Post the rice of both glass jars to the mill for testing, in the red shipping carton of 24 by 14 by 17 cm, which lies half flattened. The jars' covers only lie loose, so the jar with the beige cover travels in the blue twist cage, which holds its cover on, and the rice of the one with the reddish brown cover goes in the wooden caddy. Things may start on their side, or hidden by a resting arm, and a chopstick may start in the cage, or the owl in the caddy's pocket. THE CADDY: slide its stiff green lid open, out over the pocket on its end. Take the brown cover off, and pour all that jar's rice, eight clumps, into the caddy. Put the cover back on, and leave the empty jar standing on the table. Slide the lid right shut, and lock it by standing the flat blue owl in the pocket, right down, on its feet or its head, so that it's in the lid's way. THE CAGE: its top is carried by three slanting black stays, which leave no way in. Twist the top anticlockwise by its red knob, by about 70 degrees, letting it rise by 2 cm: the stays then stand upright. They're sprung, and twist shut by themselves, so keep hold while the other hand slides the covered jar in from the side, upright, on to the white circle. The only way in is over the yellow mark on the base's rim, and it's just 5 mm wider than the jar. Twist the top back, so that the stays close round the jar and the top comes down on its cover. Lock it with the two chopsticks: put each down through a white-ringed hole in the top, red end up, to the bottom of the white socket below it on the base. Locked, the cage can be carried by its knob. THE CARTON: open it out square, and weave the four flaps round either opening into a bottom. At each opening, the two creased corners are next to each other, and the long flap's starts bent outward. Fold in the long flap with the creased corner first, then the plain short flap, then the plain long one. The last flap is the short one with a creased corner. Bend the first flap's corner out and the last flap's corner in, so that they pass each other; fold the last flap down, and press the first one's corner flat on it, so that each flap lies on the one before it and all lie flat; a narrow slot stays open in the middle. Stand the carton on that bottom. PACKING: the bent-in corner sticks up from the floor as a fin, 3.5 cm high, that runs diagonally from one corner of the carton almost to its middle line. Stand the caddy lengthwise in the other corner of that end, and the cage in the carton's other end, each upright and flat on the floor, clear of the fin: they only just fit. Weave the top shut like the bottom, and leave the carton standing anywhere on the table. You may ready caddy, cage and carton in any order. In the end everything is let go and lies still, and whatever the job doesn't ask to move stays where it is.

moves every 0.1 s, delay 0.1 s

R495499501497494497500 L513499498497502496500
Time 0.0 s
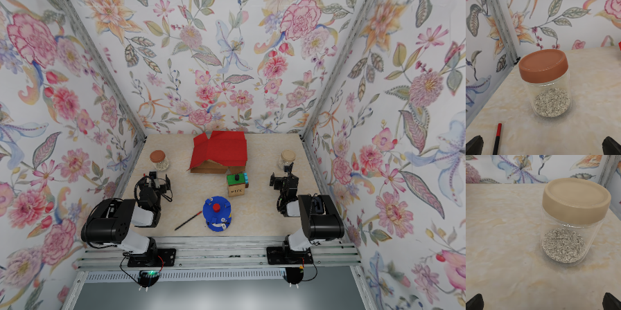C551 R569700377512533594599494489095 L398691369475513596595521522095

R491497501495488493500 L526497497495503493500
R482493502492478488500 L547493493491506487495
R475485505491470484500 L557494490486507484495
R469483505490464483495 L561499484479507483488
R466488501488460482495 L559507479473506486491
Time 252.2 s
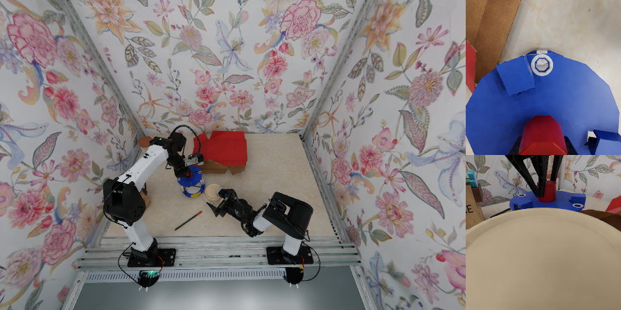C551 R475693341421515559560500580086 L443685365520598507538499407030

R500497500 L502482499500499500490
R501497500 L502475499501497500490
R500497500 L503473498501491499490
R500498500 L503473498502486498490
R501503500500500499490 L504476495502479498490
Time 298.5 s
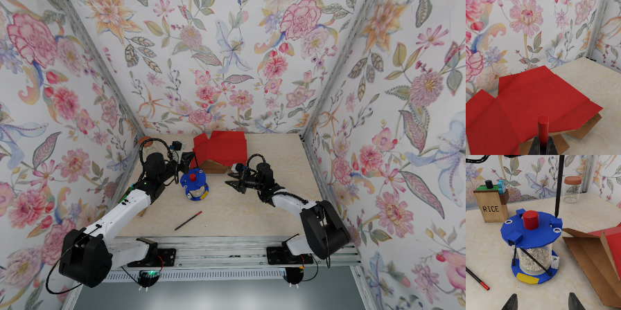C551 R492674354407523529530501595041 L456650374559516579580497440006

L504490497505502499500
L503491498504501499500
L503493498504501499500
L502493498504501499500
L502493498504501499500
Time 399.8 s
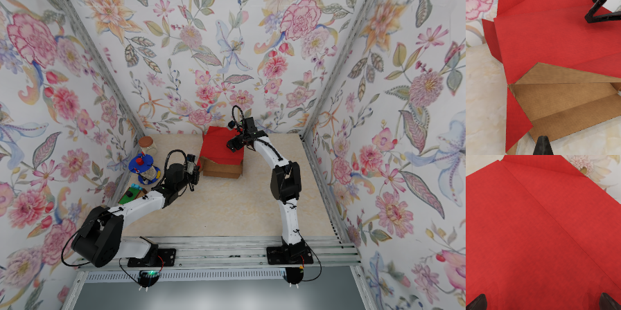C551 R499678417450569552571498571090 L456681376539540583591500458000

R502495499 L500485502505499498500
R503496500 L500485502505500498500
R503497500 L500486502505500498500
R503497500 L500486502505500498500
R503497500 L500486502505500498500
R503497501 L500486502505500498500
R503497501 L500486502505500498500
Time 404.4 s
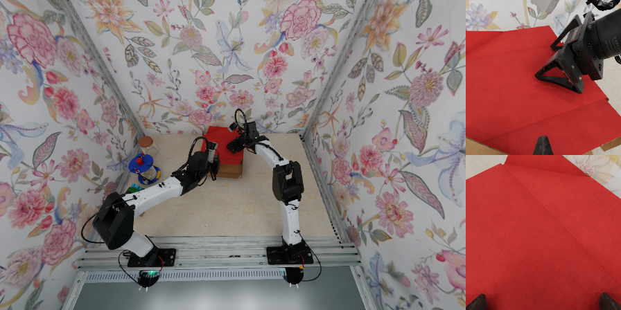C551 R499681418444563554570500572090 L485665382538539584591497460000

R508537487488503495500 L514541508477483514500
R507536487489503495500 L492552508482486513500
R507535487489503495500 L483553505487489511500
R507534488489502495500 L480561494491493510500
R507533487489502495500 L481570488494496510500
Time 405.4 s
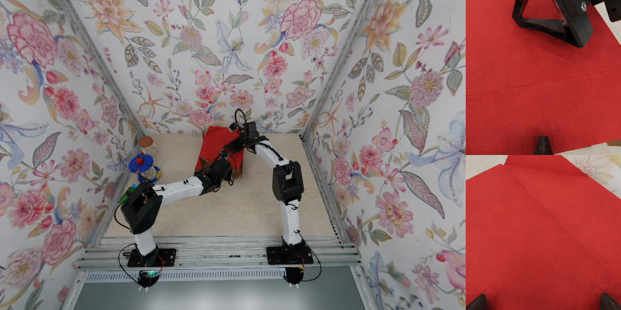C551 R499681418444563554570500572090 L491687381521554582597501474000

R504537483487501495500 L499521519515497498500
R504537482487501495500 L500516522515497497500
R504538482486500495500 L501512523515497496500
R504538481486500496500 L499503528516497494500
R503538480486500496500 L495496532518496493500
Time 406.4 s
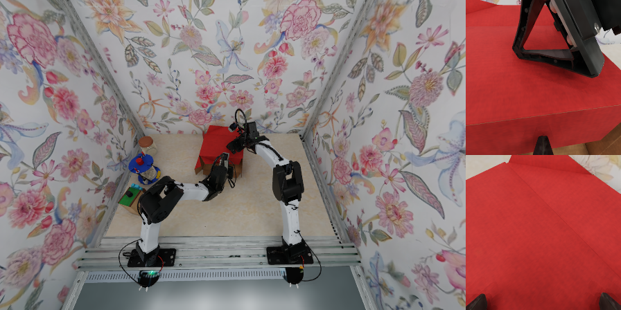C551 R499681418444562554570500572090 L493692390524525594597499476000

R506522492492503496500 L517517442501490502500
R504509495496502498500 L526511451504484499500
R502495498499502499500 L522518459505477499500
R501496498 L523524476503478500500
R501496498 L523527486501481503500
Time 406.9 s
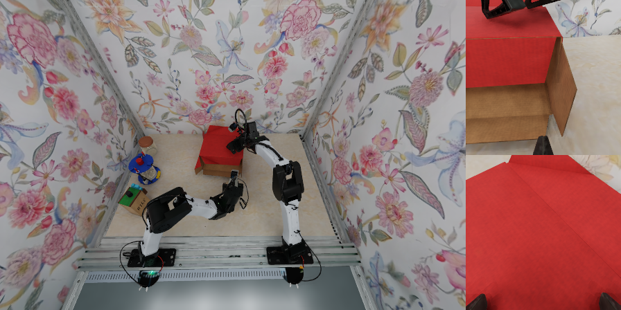C551 R499681418444563554570500572090 L507695369517522596599499483000

R501496499 L523525496499486505500
R501497499 L525522502499489505500
R501496500 L513522501498493507500
R501496500 L500525499497495508500
R501496500 L492525495497496509500
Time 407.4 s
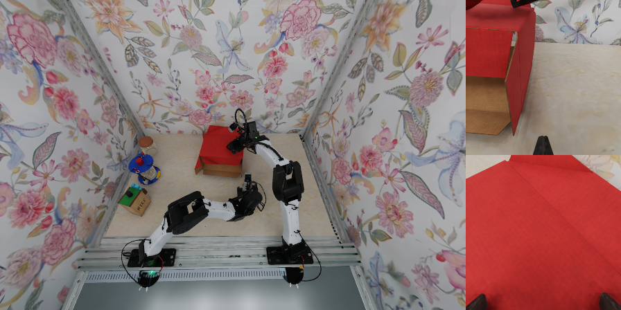C551 R499681418444563554570501572090 L520697368507519598600495494000

R501497500 L492523496497497508500
R501497500 L493522497497497508500
R501497500 L494522497497498508500
R501496500 L495521497498498507500
R502497500 L495520497498498507500
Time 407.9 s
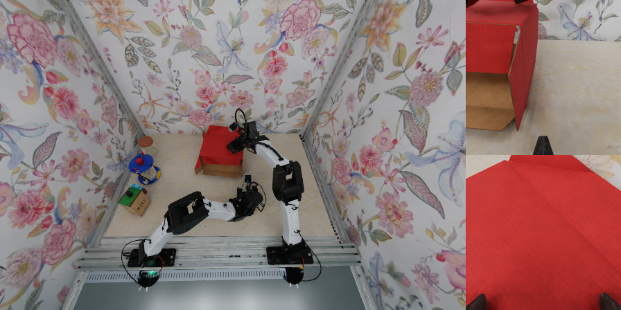C551 R499681418444563554570501572090 L519698368505520598600496495000

R502496501 L495520497498498507500
R502497500 L495520497498498507500
R502497500 L495520497498498507500
R502496500 L495520497498498507500
R502496500 L496518497498499506500
R501496500 L497511498499499504500
R501497500 L498504499
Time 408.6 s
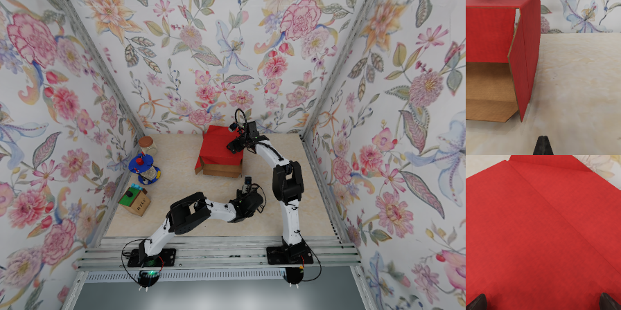C551 R499681418444563554570501572090 L518702367503521598600501497000

R502497500
R502496501
R502496500
R504513496496502498500 L500501510
R506529492492503496500 L501501521
R506530492492503496500 L502501531
R506530491492502496500 L501499538499502500500
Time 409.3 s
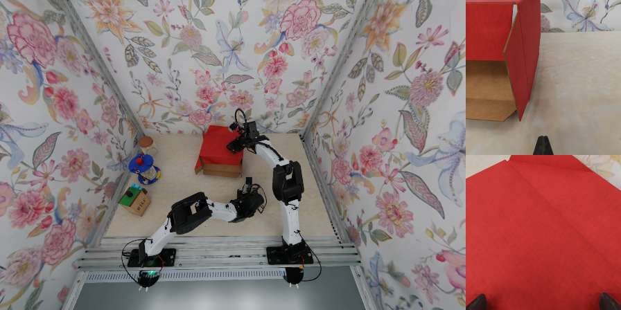C551 R499681418444563554570501572090 L519703369502521598600502497000

R507531491491503496500 L494498534
R508532490491503495500 L491498526
R508533490490503495500 L479499518500505500500
R508534489490503495500 L467500515499507501500
R508534488489503495500 L465496515499510500500
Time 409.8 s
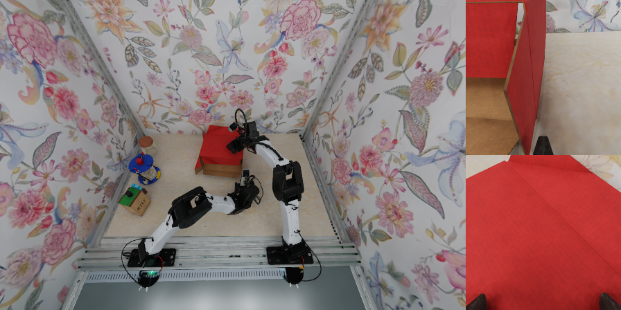C551 R499681418444563554570500572090 L514707378502524597600505497000

R508535487489503495500 L474478519501512495500
R507536486488502495500 L487465522503515491500
R506537485488502495500 L491464523504516491500
R503538483487501495500 L493468526503516492500
R502538481487500495500 L494471527503517494500
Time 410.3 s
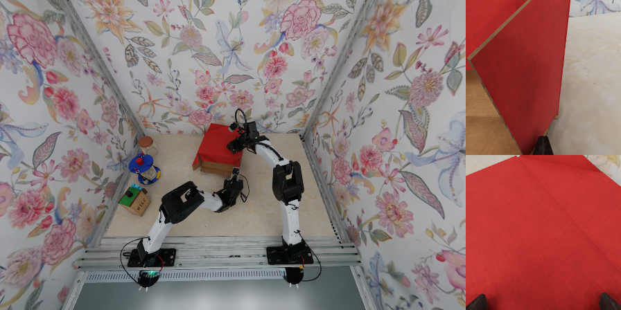C551 R499681418445563555570500571090 L503709383515529595598506483000

R502538480486500496500 L498469529504518493500
R502539480486499496500 L502465530505518493500
R503540480486500496500 L504466522506514493500
R503540480486500495500 L505466514507510493500
R505538483487501495500 L506472483505507495500
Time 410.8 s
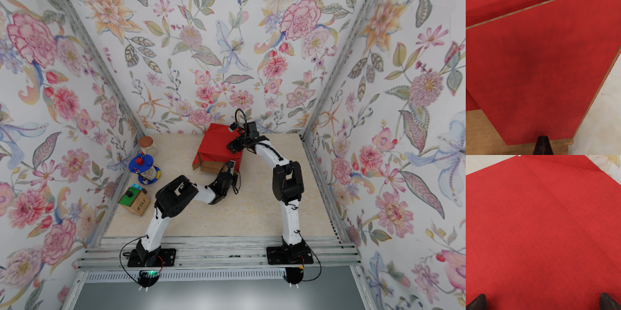C551 R499681418445563555570500571090 L501709392530532590595503468000

R506536485487501495500 L506478456503507496500
R507529489490502496500 L495482445501504497500
R507523492493502497500 L491481447500501497500
R503502495496502498500 L477483464498495496500
R498482498499502500500 L465486476495490496500
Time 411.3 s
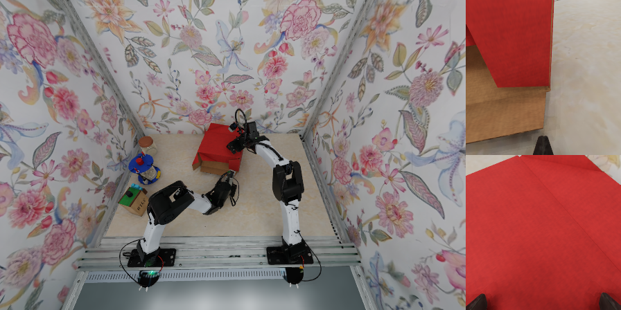C551 R499681418444563555570500571090 L499710374534536587592505461000

R485483499499505500500 L457492482492488498500
R474485502501509500500 L455499481490488500500
R463498502500511499500 L468500487492491500500
R458510501498513499500 L480499493495494499500
R475519504498512499500 L491496498498497498500
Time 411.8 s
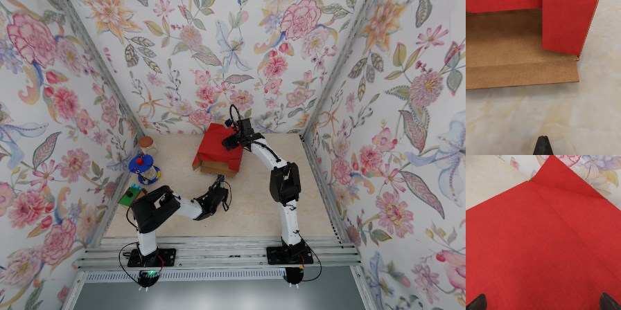C551 R490674418447562558574500568090 L486710366523545586596503472000

R493523505498510499500 L494494500
R504516507499507499500 L495491501
R508511509501506499500 L495491501
R506507508501505500500 L496490501
R503507506501504500500 L496490501501499498500
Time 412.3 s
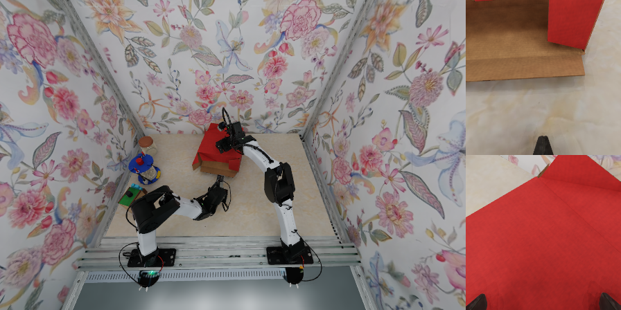C551 R485678417451564560578500563090 L485712366522547585596503473000

R502508505501503500500 L496490501501499497500
R502508505 L496489501502499497500
R502508505 L496489502502499497500
R502507505 L496489502502499497500
R502508505 L497489502502499497500
R502507505 L497489502502499497500
R502508505 L497489502502499497500
R502508505 L497489502502499497500
R502508505 L497489502502499497500
R498511514504503502500 L494488505497492485514
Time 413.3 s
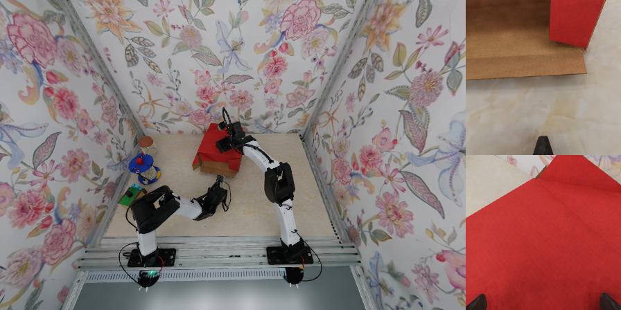C551 R485678417451563560578501563090 L485712365521547585596503474000

R495513524507503504500 L492488509492485473508
R497526518502503502500 L489491512488479464507
R502536508497502498500 L490495512485477459500
R504529501495502497500 L494495511483477457507
R505529498494502497500 L496494511483477455506
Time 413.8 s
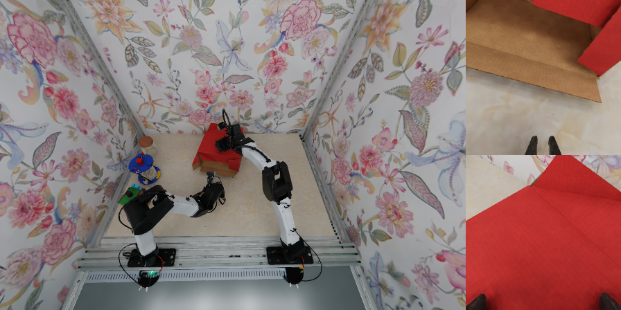C551 R483681422450559563578500562090 L480708369518548586595470497011

R506529498494502497500 L496493511483477454508
R505530498494502497500 L496495510482477454506
R506530497493502496500 L496497509483478456509
R506531497493502496500 L497497509483479458506
R506531497493502496500 L499499509485482462508
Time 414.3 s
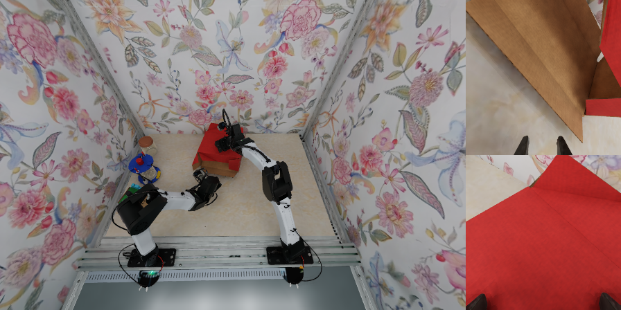C551 R483681422450559564579500562090 L476707373519554582562429532024

R506532496493502496500 L500500509486484466505
R506532496492502496500 L502506510489487471500
R506533496492502496500 L504512511490489475500
R506533496492502496500 L506520512493493483500
R506534496492502496500 L508527514495497490500
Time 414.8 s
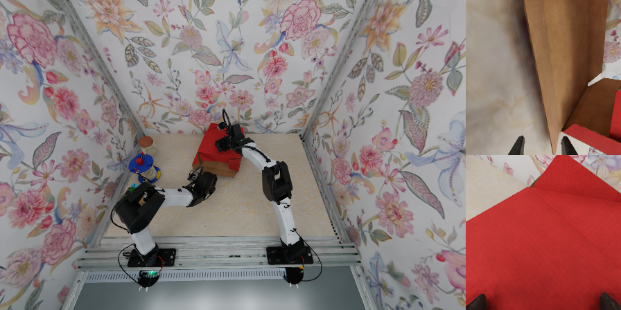C551 R483681422450558564579500562090 L474708377522557579525418552030

R506534495492502496500 L508525513496500495500
R506535495492502496500 L507518513497501498500
R507535495491502495500 L508508518498502498500
R507536495491502495500 L508506520
R507537494491502495500 L508506521499502499500
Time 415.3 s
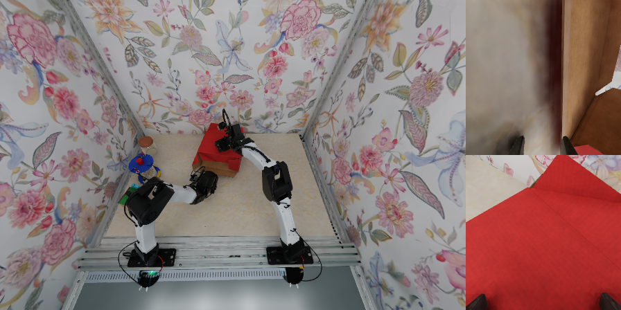C551 R483681422450558564579500562090 L475714382522558578519419555030

R506538493490501495500 L508506520
R506538493490501495500 L509493519502502498500
R506539492490501495500 L509479520505502497500
R506540492490501495500 L507476517504502498500
R506541491489501494500 L507476516503502499500
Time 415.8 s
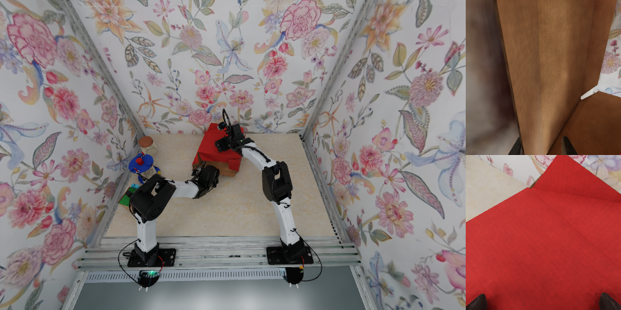C551 R483681422450558564579500562090 L477711389524555580515417553030

R506541491489501494500 L507472518503502499500
R506542491489501494500 L507470518503502499500
R506542491489501494500 L506472518503503499500
R507543491489501494500 L506472518503503498500
R507540492489501494500 L502485501501503500500
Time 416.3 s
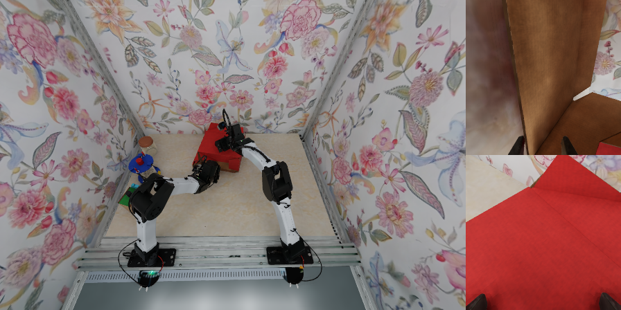C551 R483681422450558564579500562090 L478706393523556579515417554030

R507538493490502494500 L498499483498503502500
R506532495492502495500 L495501471499503502500
R505526497494502496500 L494504466499503502500
R503511500497501498500 L497502466
R501496503500501500500 L500498469
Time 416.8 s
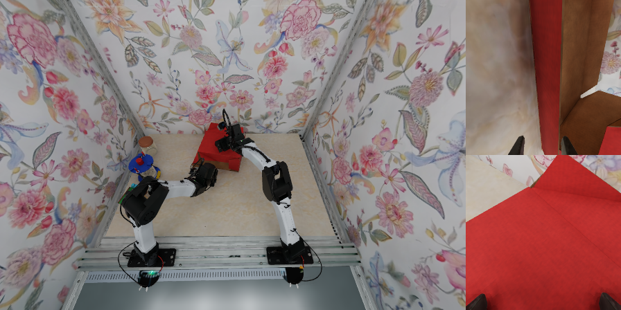C551 R483681422450558564579500562090 L474707385523559577518419557030

R501496503 L502495481502501498500
R501497503 L503493492503500498500
R502499503 L504494500503500498500
R502501502 L503496500
R502501503 L504497499
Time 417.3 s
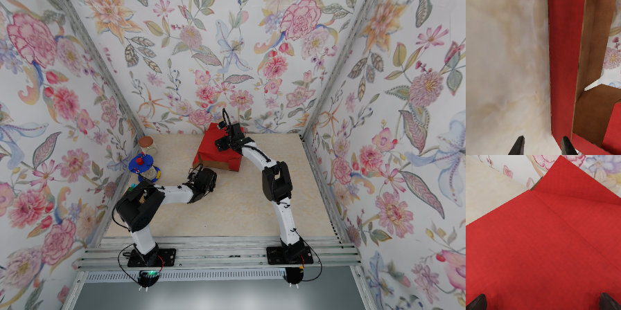C551 R483680422450558564579500562090 L474707379523558578518419556030

R502501503 L504498499
R502500503 L504498499
R502500503 L504498498
R502500503 L504498498
R502500503 L504498498
R502500503 L504498498
R502500503 L504498498
R501501502 L503498499
R501502501 L502498499
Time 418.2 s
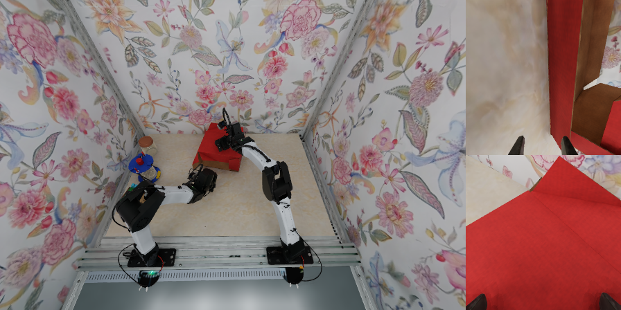C551 R483680423450558564579500561090 L474707379524558578518418555030

L501498500
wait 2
R503515497497500498500 L503502502507510516494
R506530494493500496500 L504504504513520532494
R506530494493500496500 L505507506519529546490
R505528494493500496500 L504513507521533554493
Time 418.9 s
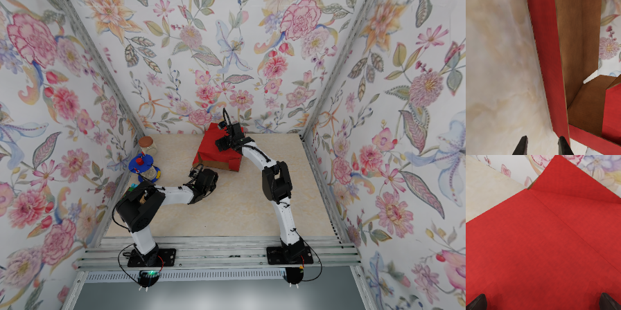C551 R484681423451559564579500561090 L476705379524555580534418546023

R505526493493500497500 L503519507522534558489
R505527493493500497500 L504520507522535560492
R505528493493500496500 L505517508523535559492
R505528493493500496500 L506514509523535558500
R505528493493500496500 L506512511521531551493
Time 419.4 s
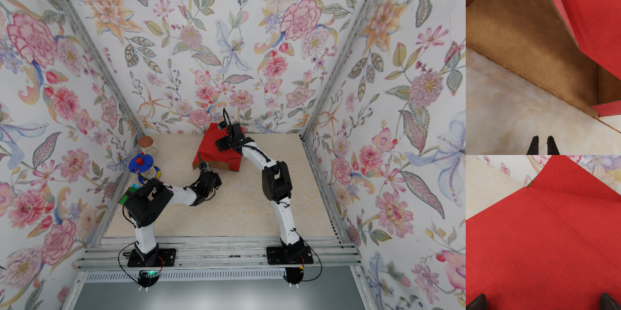C551 R484681423451559564579500561090 L477709382524549584589454501006

R505529492493500496500 L506511514518527546500
R504530491492500496500 L507509521512519531500
R503530490491499496500 L510505527507512519500
R502531488491499496500 L509487535511507506500
R501531487491498496500 L506476537515504499500
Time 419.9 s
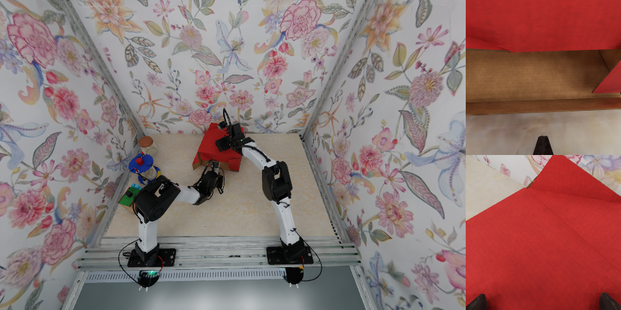C551 R484681423450558564579500561090 L480710387526545585596497472000

R499532485490498496500 L504484530514504497500
R498533483489497496500 L504491527513504497500
R498534483489497496500 L503494528513503497500
R498535482488497496500 L501496530513503497500
R500536483488497495500 L500495525511502497500
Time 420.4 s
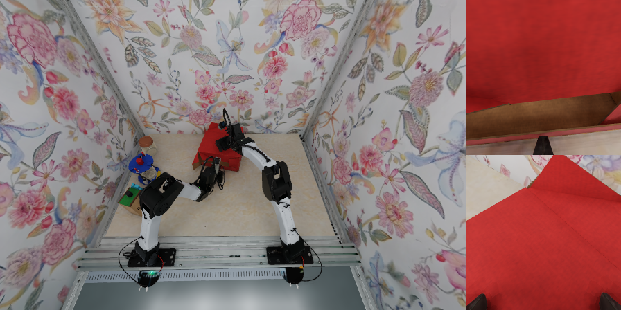C551 R484681423450558565579500561090 L482707395530534589595500468000

R502538484488498495500 L500493519509502497500
R504536486489499495500 L497492488505503498500
R505534488490500495500 L494493460503504499500
R506529491492500496500 L480492451501506499500
R507523494494501496500 L473483457502507498500
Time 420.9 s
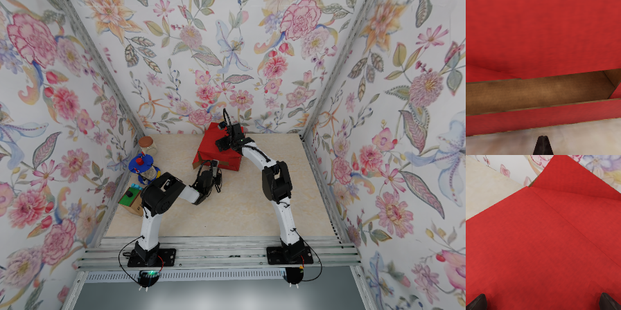C551 R484681423450558565579500561090 L478710390532533589594502466000

R503507497497500498500 L460478480504510497500
R501492500500500500500 L447482494503512498500
R501492499 L437488501501515499500
R501493499 L440491499500518500500
R500493500 L451492500500523500500
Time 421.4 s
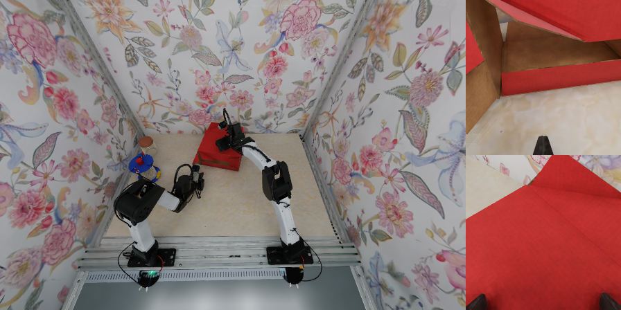C551 R484681423451559564579500561090 L454705382537533587592500461000

R500493500 L458496502498525501500
R500493500 L464500509496526502500
R500493500 L468499517496526502500
R500493500 L486499511497521501500
R500493500 L501509499495517500500
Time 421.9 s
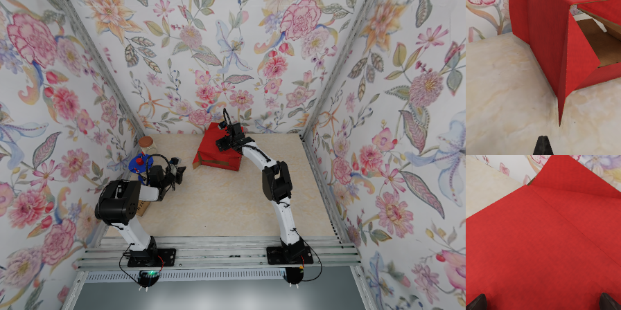C551 R484681423451559564579500561090 L430699390550532581585503447000

R499494501 L511519488493512499500
R499493501 L511518490493509498500
R499493501 L507514494495506498500
R499494501 L506513495496505499500
R499493502 L505512496496505499500
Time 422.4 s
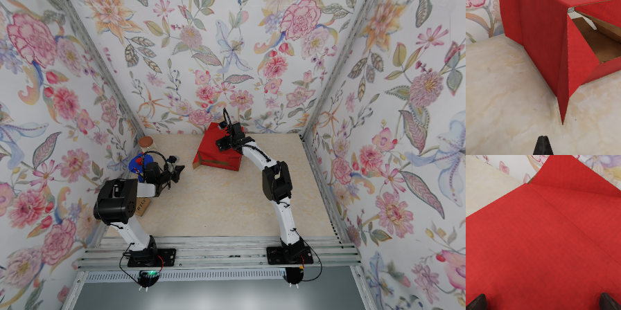C551 R484681423451560564580500561090 L430699389556534576580502440000

R499494502 L505512497496505499500
R499493502 L505512497496504499500
R499494502 L504511497497504499500
R499494502 L504510498497504499500
R499494502 L504510498497504499500
R499493502 L504510498497504499500
R499493501 L504510498497504499500
R499494501 L504510498497504499500
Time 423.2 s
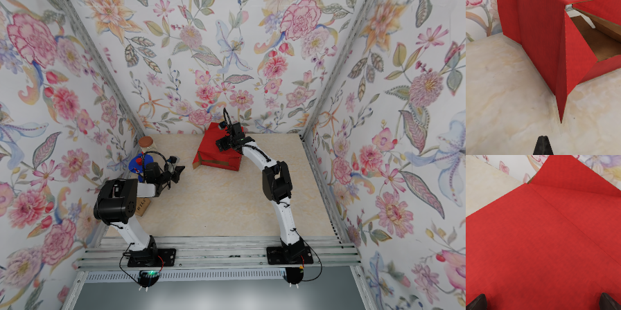C551 R484681423451560564580500561090 L431700389557534575579501439000

R498494501 L503508499497503499500
R498494501 L502503500
R499494501
R498494501
R498494501 L500498501
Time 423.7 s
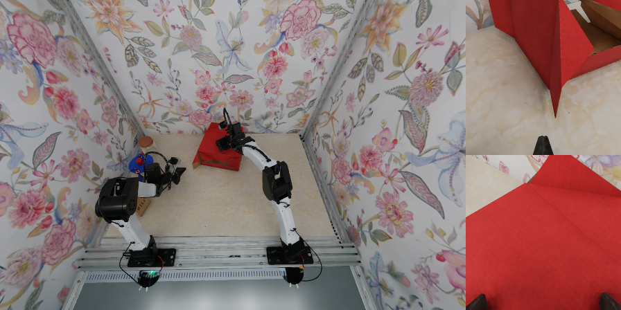C551 R485681423451560564580500561090 L432703388559536572577499437000

R498494501 L500498501
R498494501 L500499501
R498494501 L499499502
R498494501 L499499501
R498494501 L500499501
R498494501 L500499501
R499494501
R499495501
R499495501
R499496500
R500496500
R502512497498500498500 L506506509
R503528493494500496500 L511514516
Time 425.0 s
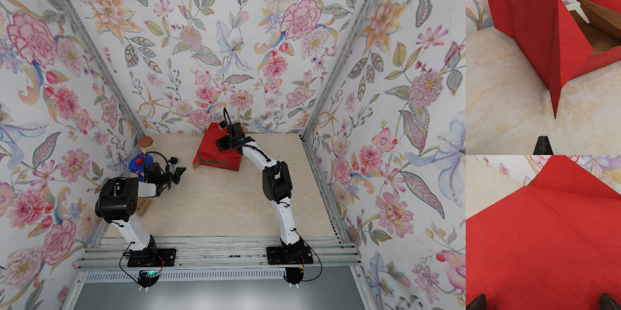C551 R484680423451559564580500561090 L432703388560536572577499437000

R503529493494500496500 L516516520
R504528493494500496500 L517511521
R503529492493500496500 L516501522503497500500
R502530490492499496500 L515495523504497500500
R501531489491499496500 L523495508503498499500
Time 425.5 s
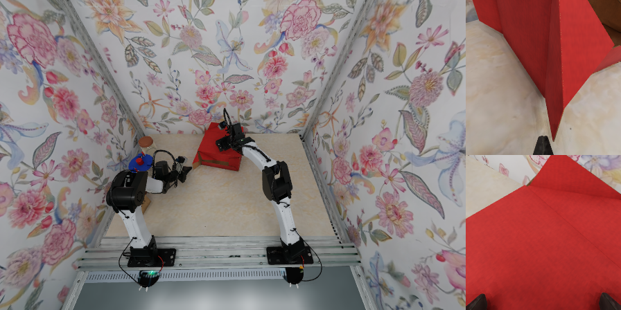C551 R484681423451558565580500561090 L439709394562538569575498434000

R500532488491498496500 L531498492501499498500
R499532488491498497500 L532498489501497498500
R499532487491498497500 L527497491502494498500
R499532487491498496500 L521491501504491498500
R499533486490498496500 L517489507505489498500
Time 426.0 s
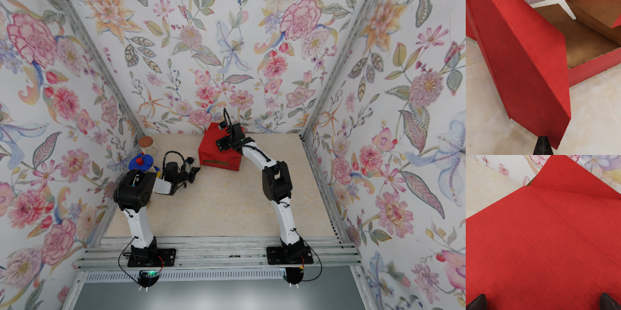C551 R484681423451558565580500561090 L452710393562537569575498434000

R499533486490498496500 L515488513505488498500
R499534485490498496500 L514489517504488498500
R499534485489498496500 L511491523504487499500
R499535484489497496500 L509491527504487499500
R499535483488497496500 L502487532505485498500
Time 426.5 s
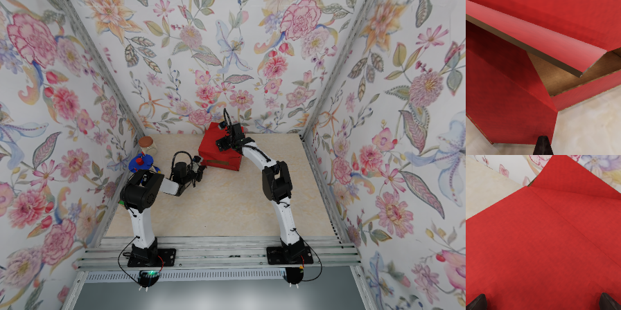C551 R484681424451558565580500561090 L459708397556536575580500440000

R499536482488497495500 L496483537506484498500
R499536482488497495500 L493485528505487498500
R499537481488497495500 L493489518504490499500
R500538482488497495500 L494494508502493499500
R502539483488498495500 L495496505502495499500
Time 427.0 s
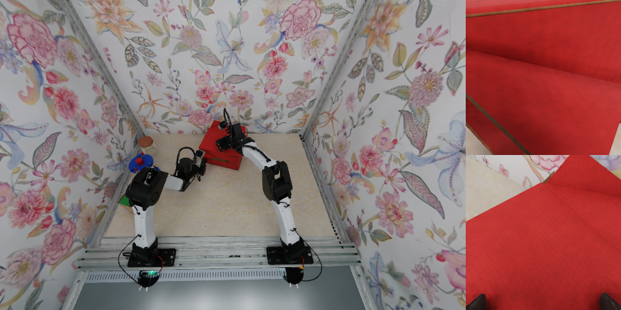C551 R484681424451558565580500561090 L460705405548532582586502449000

R504537485489499495500 L495505476498498499500
R505536488489500495500 L495514447494500500500
R506530491491500495500 L495499442492498501500
R507524494493501496500 L499468458495495501500
R505508497497501498500 L501435486498490501500
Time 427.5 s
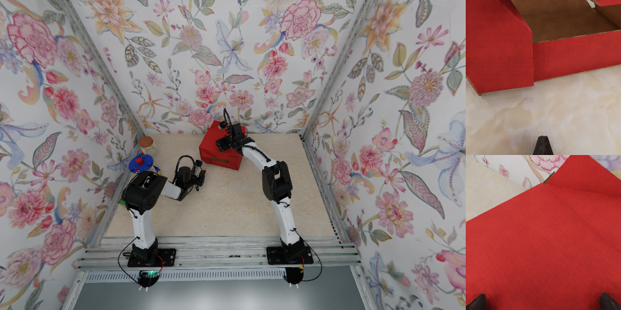C551 R484681424451558565580500561090 L459712390547543577585499448000

R502493499500500500500 L498432495494486503500
R500494499 L495443496487484506500
R500494498 L493454494482483508500
R500496498 L488481490483486508500
R501499497 L485503488486489506500
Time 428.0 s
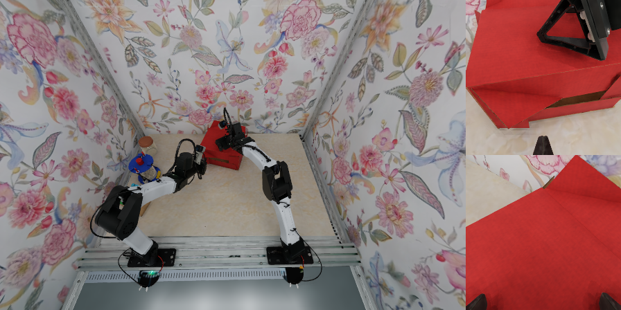C551 R484680424450557565580500561090 L464681391539544581590500457000

R501499497 L484518488489492505500
R501499497 L488515492493494504500
R501499497 L491506495497495502500
R501499497 L493502497499495501500
R501499497 L494500498500496500500
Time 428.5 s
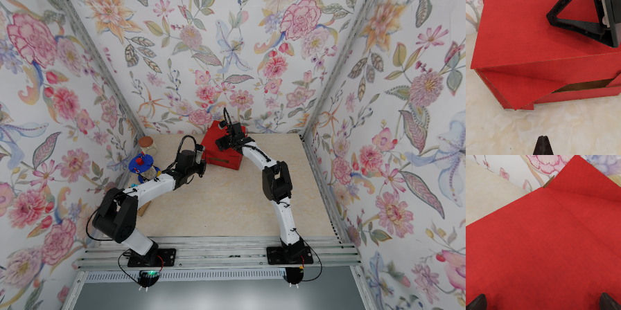C551 R484680424450557565580500561090 L461684388532555577592500461000

R501498498 L495499498500496500500
R500498498 L495499498500497500500
R501498498 L495499498500497500500
R501498498 L496499499501497500500
R501499498 L496498499501497500500
R500499498 L496498499501497500500
R500499498 L496498499501497500500
R501499498 L496498499501497500500
R501499498 L496498499501497500500
